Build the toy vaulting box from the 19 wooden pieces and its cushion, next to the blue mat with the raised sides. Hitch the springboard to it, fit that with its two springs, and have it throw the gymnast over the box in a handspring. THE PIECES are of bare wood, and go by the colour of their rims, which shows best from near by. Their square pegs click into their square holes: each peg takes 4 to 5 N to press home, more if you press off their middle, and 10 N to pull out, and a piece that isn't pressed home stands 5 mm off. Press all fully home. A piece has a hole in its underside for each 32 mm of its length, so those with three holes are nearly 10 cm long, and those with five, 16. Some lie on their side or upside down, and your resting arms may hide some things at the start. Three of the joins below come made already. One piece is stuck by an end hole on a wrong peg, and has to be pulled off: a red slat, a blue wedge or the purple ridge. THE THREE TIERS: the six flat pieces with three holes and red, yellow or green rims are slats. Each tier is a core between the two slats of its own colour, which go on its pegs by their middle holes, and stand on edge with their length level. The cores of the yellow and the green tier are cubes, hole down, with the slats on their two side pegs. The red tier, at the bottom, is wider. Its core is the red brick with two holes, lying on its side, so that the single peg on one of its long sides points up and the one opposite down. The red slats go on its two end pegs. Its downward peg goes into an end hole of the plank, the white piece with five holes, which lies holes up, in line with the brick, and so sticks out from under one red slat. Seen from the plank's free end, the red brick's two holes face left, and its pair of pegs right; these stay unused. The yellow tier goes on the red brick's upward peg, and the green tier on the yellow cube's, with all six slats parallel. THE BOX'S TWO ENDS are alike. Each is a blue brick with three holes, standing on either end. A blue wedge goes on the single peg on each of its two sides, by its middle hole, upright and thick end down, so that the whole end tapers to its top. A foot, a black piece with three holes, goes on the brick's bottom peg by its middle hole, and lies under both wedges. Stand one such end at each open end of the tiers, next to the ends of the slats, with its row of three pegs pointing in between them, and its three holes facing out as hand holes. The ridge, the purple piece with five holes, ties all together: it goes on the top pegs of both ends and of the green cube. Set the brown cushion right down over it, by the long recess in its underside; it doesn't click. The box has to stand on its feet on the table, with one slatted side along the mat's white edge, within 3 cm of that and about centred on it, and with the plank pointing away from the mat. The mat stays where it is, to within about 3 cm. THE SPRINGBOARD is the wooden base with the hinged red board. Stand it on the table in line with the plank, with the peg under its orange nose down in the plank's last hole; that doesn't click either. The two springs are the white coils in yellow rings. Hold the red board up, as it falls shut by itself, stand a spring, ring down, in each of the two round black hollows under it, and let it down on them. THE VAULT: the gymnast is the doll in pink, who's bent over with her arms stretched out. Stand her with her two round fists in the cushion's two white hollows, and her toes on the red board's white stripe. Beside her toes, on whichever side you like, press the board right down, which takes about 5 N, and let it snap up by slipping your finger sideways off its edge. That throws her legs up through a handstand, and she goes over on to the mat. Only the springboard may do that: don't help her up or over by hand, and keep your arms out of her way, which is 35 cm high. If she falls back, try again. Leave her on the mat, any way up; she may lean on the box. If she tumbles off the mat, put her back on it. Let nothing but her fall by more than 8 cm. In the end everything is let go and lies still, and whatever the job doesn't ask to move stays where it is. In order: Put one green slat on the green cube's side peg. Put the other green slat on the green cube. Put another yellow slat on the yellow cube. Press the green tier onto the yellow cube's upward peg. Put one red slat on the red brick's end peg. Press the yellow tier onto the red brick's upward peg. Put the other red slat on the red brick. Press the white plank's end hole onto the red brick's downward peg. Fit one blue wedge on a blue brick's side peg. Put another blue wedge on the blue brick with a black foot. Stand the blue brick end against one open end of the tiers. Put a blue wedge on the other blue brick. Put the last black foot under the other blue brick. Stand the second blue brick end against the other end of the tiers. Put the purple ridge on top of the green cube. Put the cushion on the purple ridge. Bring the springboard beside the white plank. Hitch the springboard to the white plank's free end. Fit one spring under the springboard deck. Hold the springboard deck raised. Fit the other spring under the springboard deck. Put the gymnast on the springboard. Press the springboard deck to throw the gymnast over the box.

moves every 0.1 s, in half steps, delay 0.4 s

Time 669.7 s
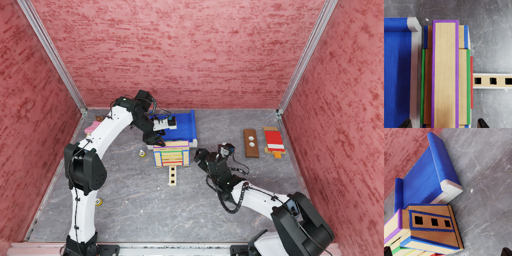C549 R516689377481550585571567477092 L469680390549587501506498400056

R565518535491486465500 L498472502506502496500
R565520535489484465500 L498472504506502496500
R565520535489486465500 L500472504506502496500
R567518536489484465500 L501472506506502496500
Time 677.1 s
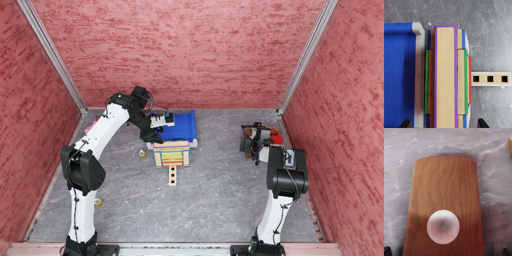C549 R575717409508571570599500488090 L469675390551586503506500400056

R502500500500502500488
R502500500500502500488
R502500500500502500488
R502500500500502500488
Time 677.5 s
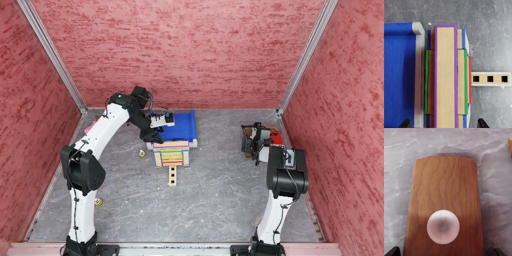C549 R575717409508571570599500488074 L469675390551586503506500400056

R502500500500500500494
R502500500500500500494
R500500500500500500494
R500500500500500500504
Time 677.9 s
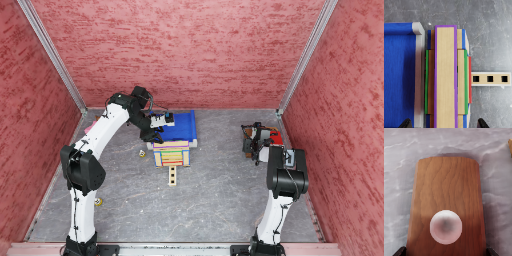C549 R575717409508571570599500488065 L469675390551586503506500400056

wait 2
R500486500 L490500499502500496500
R500472500 L478498498503498492500
R496444500 L455496494507494483500
R490416501500496500500 L439492493510490477500
R470398501500488498500 L431488492516490473500
R448386502502478498500 L435488494522490470500
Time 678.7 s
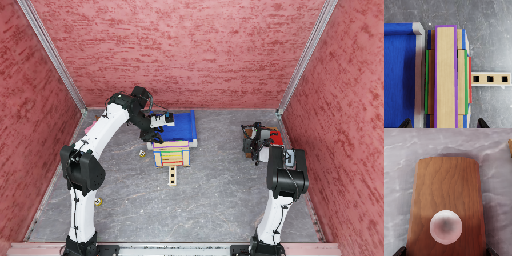C549 R575717409508571570599500488065 L468675389552585503506500400056

R430386502502472496500 L441492491524492470500
R415406493500464496500 L453496492522496472500
R408424484496460496500 L463498495522498476500
R412436479496460498500 L474500496520500480500
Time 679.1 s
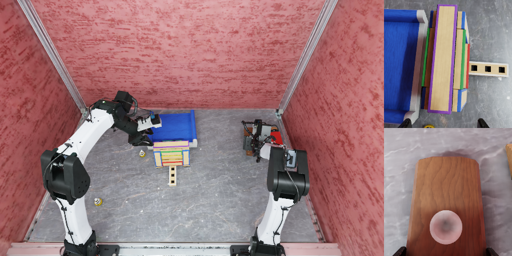C549 R573710410507573568599500490065 L455675386560580510515502401056

R410438478496458498500 L482502496515500485500
R408434476498456498500 L488500497513502487500
R414434475502458498500 L492500499511502489500
R409430474502458500500 L498504496507502491500
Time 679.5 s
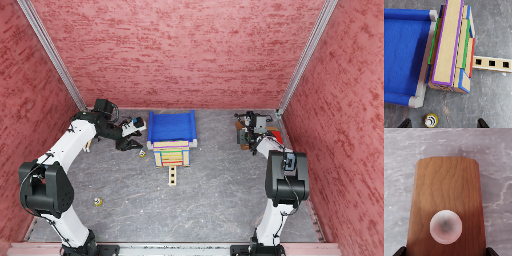C549 R561701410497575566600499506065 L446675384567571520520508402056

R409430470502456500500 L502504498504502496500
R417432473504458500500 L502504498
R413430469504456500500 L502506498
R411430465504454500500 L502506498
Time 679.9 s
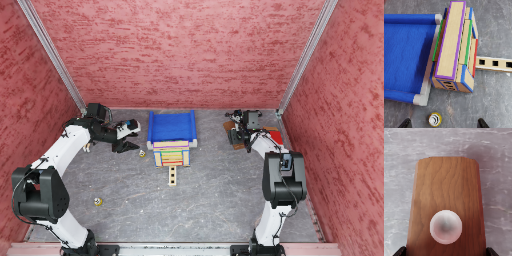C549 R549698408486577562597498524065 L443674383570567524521512403056

R421434469504458502500 L502506498
R417432467504456502500 L502506498
R415434463502452502500 L502506498
R427440466502458502500 L502506498
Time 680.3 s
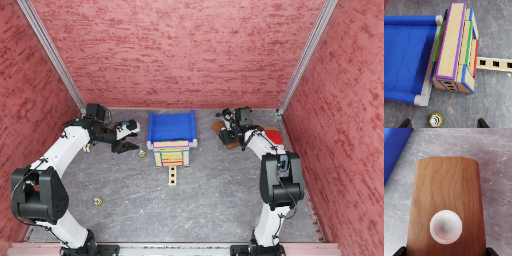C549 R537694406476579557591498541065 L444674384571567524521513403056

R421446465500454504500 L502506498
R416456459496452504500 L502506498
R430466462496458502500
R423474462494454503500
